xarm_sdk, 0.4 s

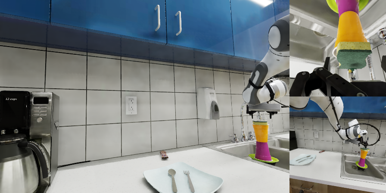R 627 -575 341, 35 -52 -78, 83 56 -1, 88. Camera 14 457 417, 93 -35 8, -35 -94 -2
arm.set_servo_cartesian([626.8, -575.1, 341.3, -179.4, 39.0, 124.7])
arm.set_gripper_position(850)

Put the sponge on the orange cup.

arm.set_servo_cartesian([581.7, -512.2, 363.9, -179.5, 39.6, 125.3])
